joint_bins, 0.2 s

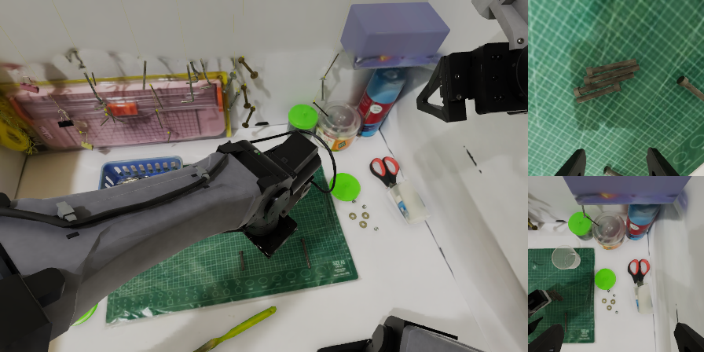R joints -25 76 96 -79 -13 -22, 279 -317 310, 55 0 -84, 0 -100 0, 92. L joints -53 108 76 -47 1 0, 232 -75 46, 10 -13 -99, -80 -60 0, 51. Camera 50 -14 558, 50 -14 -85, -16 -98 6

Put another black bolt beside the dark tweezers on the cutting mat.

128 128 128 128 128 128 255 127 130 131 131 124 113 142
